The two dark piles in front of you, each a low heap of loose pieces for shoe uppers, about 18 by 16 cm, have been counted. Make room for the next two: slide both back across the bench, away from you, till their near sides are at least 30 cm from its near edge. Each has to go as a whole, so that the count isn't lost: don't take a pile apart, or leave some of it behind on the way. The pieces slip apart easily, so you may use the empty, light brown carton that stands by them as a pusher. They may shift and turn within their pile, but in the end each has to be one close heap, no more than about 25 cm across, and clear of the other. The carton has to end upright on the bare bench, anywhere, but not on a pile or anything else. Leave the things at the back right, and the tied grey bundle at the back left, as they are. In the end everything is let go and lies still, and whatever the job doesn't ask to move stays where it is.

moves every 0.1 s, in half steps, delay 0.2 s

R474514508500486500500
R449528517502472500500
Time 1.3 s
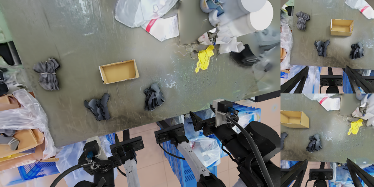C603 R584601216489590543597500525092 L484600191489589544597499526092

R447530518502472500500
R439532519502466502493
R432534522502462502493
R437534519499464504500
R435536519499462504495
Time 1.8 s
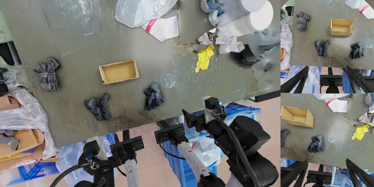C603 R576606219483589542592499539087 L484600191489589544597499526092

R428536522501458504500
R433532518502462502500
R431536518502460502500
R426538519501458504500
R435534517501462504500
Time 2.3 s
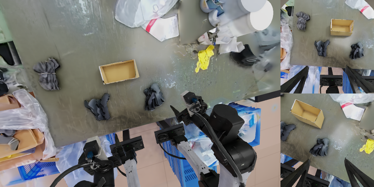C603 R563613223473589537581500559081 L484600191489589544597499526092

R433538516499460504492
R427536517501458504492
R433534514501460504500
R429534516501460504500
R425534517501456506500
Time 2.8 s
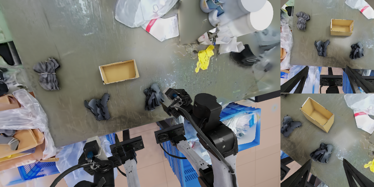C603 R551620228464588530565501576074 L484600191489589544597499526092

R431530516501460506500
R428524522503458507492
R421512529509456509492
R425506527511460510500
R424514523507460509500
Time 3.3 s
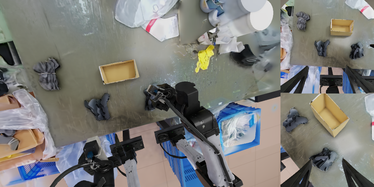C603 R539630231458589518546504589068 L484600191489589544597499526092

R422516525506456511500
R428512524506460511500
R426518523504458511492
R420516524506456511492
R426514519504460511500
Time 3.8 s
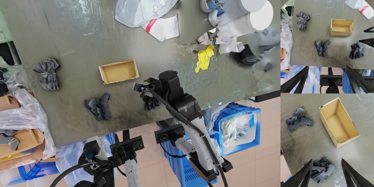C603 R527637236453588507524504597064 L484600191489589544597499526092

R427520515503458509500
R429518516504460511500
R430516520506462511500
R448510508503470509500
R454504509503474509493
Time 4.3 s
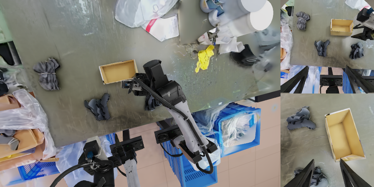C603 R514643240451587496501505600058 L484600191489589544597499526092

R458500510504476511493
R458504510504478511500
R463506505501480508500
R465504503501484508500
R467504503503484509500
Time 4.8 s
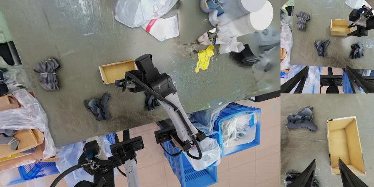C603 R508646242451586490487505599052 L484600191489589544597499526092

R469502502501486508500
R469502502501486506500
R469504503501486506500
R476502500501488506500
R480500499501492508500
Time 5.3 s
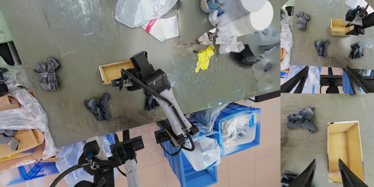C603 R505648243451586486481505598052 L484600191489589544597499526092

R484496498501494508500
R486496498499496506500
R486496498499496506500
R486496498501496506500
R488498496499496506500
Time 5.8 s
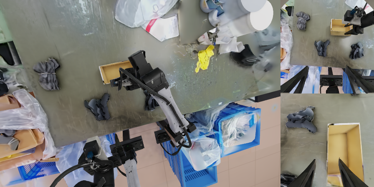C603 R503648244451586486478504598052 L484600191489589544597499526092

R492500497
R496502499
hold
hold
hold
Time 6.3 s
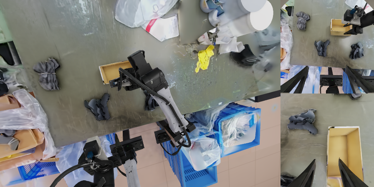C603 R502648243449584484477504597052 L484600191489589544597499526092

hold
R500526502502504500500
R500552502502506500500
R510566489495506495493
R512542486497508495493
R507510493500506498487
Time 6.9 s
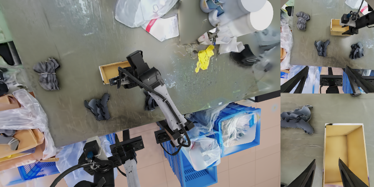C603 R501657245448584485476503597050 L484600191489589544597499526092

R507496491500506498490
R505480495502506498460
R507478495502506498464
R507472495502506498488
R507472497504504501495
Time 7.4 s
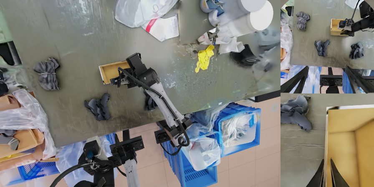C603 R501665244449584484477505597009 L484600191489589544597499526092

R507472497504504501495
R507472497504504501495
R512440488
R517410478504504501495
R527386457504506503495
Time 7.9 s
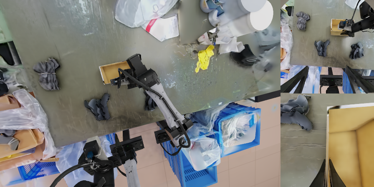C603 R502664243449585484479506598006 L484600191489589544597499526092

R533380442506506503495
R541416429502506502495
R543454426500506500495
R543486426498506500495
R543500426496508497495
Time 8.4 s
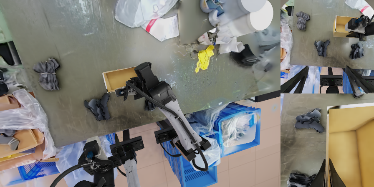C603 R510644231448584488482503598006 L484600191489589544597499526092

R541498427498508500495
R541494427500508500495
R527492453
R527496453
R530502446500504500495
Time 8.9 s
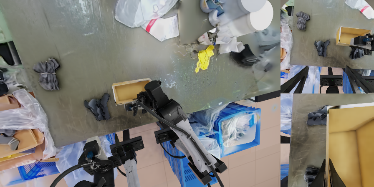C603 R519643215448585489487504599006 L484600191489589544597499526092

R541504429498506500495
R525498453
R525496455500506500495
R530504448
R541506431496506497495
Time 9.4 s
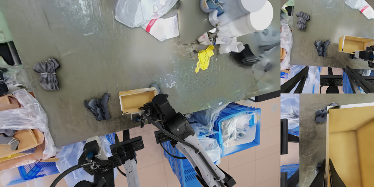C603 R525643204447584491489503599006 L484600191489589544597499526092

R527500455
R527502453500506500495
R533508444496506497495
R543508430496506497495
R527502453
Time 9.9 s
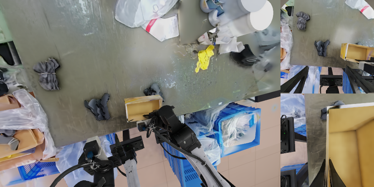C603 R532643193447584493492503600006 L484600191489589544597499526092

R529506452496506497495
R533510444494506497495
R545512428494506497495
R529506454496504497495
R527506453496506497495
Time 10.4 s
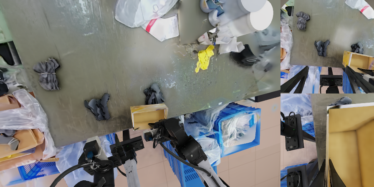C603 R539642180446584495495503600006 L484600191489589544597499526092

R532510446495506495495
R545512430495508495495
R529508456496506497495
R523528467495506495495
R521546469493506495495
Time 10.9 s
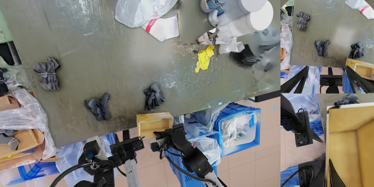C603 R546642168445583497498502600006 L484600191489589544597499526092

R523552465495506493495
R516536476497504495495
R507534491497504495495
R504534501497504495495
R504534503497502495495
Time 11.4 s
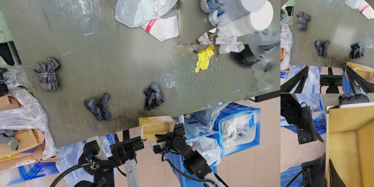C603 R550649161445583498500503600006 L484600191489589544597499526092

R502528502
R502526502
R501522504
R501522504
R500522502
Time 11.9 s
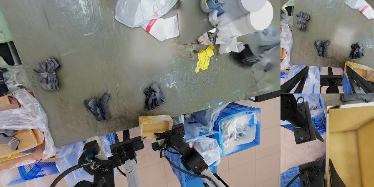C603 R551654160445584497500504600006 L484600191489589544597499526092

R500518502
R502512502
R502508502
R502506502
R502506502
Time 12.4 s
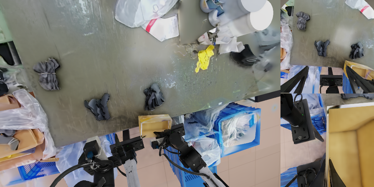C603 R551656160446584497500504600006 L484600191489589544597499526092

R501506504
R500506502
R500506500
R502504500
hold
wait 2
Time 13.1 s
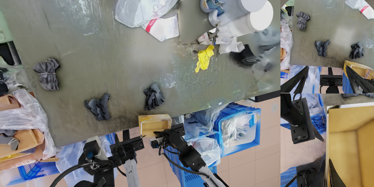C603 R551657161446584497501504600006 L484600191489589544597499526092

hold
R500514502 L473500490502500500500
R499528504 L444502482504502501500
R500524502500498500514 L427502475506506501500
R500512502 L426502479508512501500
L443502487508516501500
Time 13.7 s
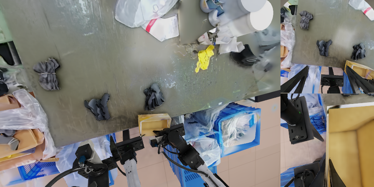C603 R550660161446584497501504600007 L477600188487589544595499530092

R502502514498498500490 L443498489510518503500
R502502527498498500490 L437494489512518504500
R500500526 L443490491513516506500
R502492541504490503500 L438484493515518506500
R504486557507484505500 L434478492517518509500
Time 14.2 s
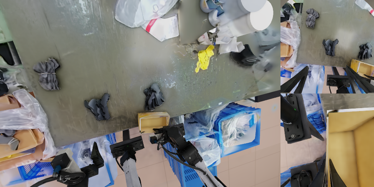C603 R551662164448585494502508600007 L461604181489589545595497530092

R503484559509482505500 L440478493515516508500
R505482561511474508500 L441482491513516508500
R508482570513472508500 L435480488515516508500
R507482564513474508500 L441480489513514508500
R507484562513472508500 L439484489513514506500
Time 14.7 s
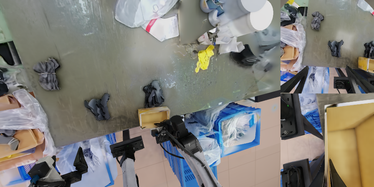C603 R554663173449585490497510599007 L448604178489586549596497527092

R510482566511472508500 L433482486515514506500
R509484564511476508500 L437480487515512508500
R509484572511474508500 L435482488515512508500
R512484581511472506500 L433480488515512508500
R506488594509474505500 L451482493513510508500
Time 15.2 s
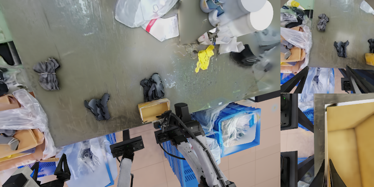C603 R557663185450585482482510598007 L433604172491584553597496524092

R502490597511476506500 L476486500511510508500
R492492594510482503500 L497482508509510507500
R484492593508488503500 L501478508509508507500
R478492592506492503500 L499478506507506505500
R475492589504494503500 L499480506507504505500
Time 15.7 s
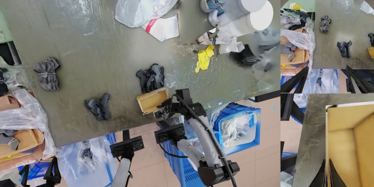C603 R556663204450584478470507595007 L427605171491583556598496521092

R473492589504494503500 L497486504505502505500
R469492588504494503500 L498496502
R472494583504496503500 L498496502
R473494575502496502500
R481494546502496502493
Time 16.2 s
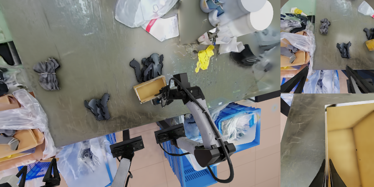C603 R552663222451584478467506594007 L427602171491581558598497519092

R486494524502498502493
R491494509502498502495
R493494507502498502495
R493494507502498502495
R494472485
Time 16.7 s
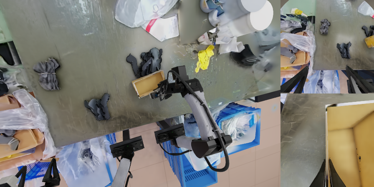C603 R551664227451584477467506594006 L427602172490581558598498519092

R495452463
R498438447502500502495
R486430433502502502496
R472434427502506502496
R464442418498508502496
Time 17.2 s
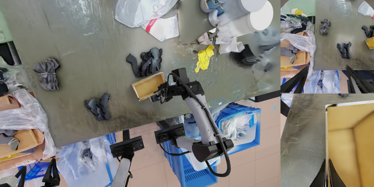C603 R550659223451584476466506594006 L427602172490581558598498519092

R473458437496508501496
R466468444496512501496
R454478441494514501496
R440478428494514501496
R454476445493514503496
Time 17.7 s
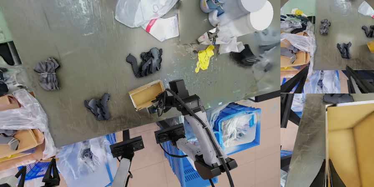C603 R544652211452585477466506594006 L427602172490581558598498519092

R456476445491516503496
R452478440491516503496
R442478429491514503496
R458478443493514503496
R457480447492516501496
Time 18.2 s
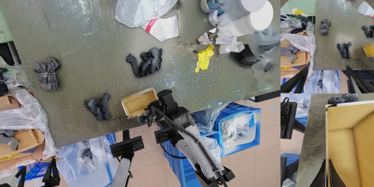C603 R533650200452585478468507595006 L427602172490581558598498519092

R454482445492518501496
R443482435492516501496
R463484448492516499496
R463486452492518499496
R457488451494518499496
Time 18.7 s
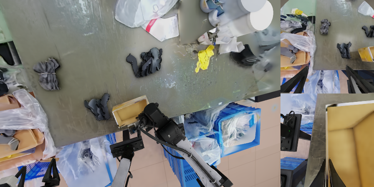C603 R521648189451584477471509595006 L427602172490581558598498519092

R444486441494518499496
R462488454492518499496
R462488458492520497496
R454488459494520497496
R440488453496518499496
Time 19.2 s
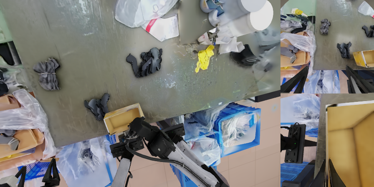C603 R509647178451584477477512596006 L427602171490581558598498519092

R452488469496516499496
R449490474496518499496
R437486474498518502496
R424484464498518502496
R441484475498516502496
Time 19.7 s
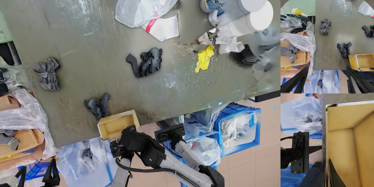C603 R500648169452585478480514597006 L427602171490581558598498519092

R440484479498518502496
R435484478498518502496
R422482468497518504496
R439482475497516504496
R439484477497518504496
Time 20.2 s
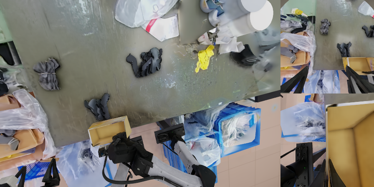C603 R487648161452585478485516597006 L427602171490581558598498519092

R435486478499518504496
R429486473499516504496
R439488477499514504496
R455498489499514504496
R465506501501514504496
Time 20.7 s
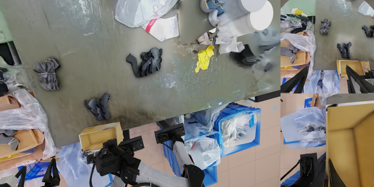C603 R474649152452585479490519598006 L427602171490581558598498519092

R475510504501512504496
R479508505501510504496
R483506504501508504496
R488508502502506502496
R490510502502506502496
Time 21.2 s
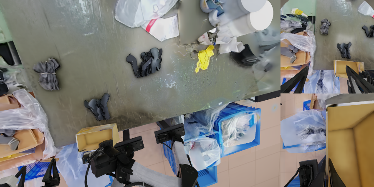C603 R469652151450584480493519598006 L427602171490581558598498519092

R492512501502506500496
R492514501502506500496
R496512501
R497506504
R501500506
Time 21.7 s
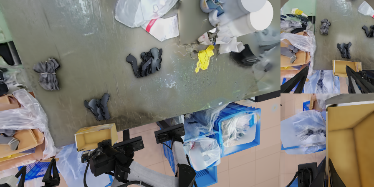C603 R467654150449584480494519598006 L427602171490581558598498519092

R501500506
R499500506
R499500506
R501500504
hold
hold
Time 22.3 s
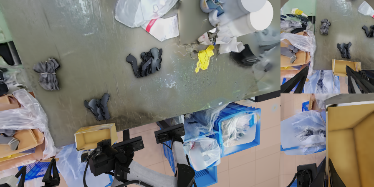C603 R467655150449584482495518598006 L427602171490581558598498519092

hold
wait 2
R500496500
R501520504499502504496
R501546508499506506496
R507542521
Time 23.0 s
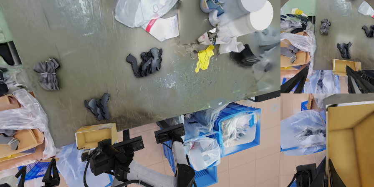C603 R467656151448584483496518598006 L427602171490581558598498519092

R509528536501504496496
R506518553
R505520576503500496496
R503520585505498497496
R501518585505494497496
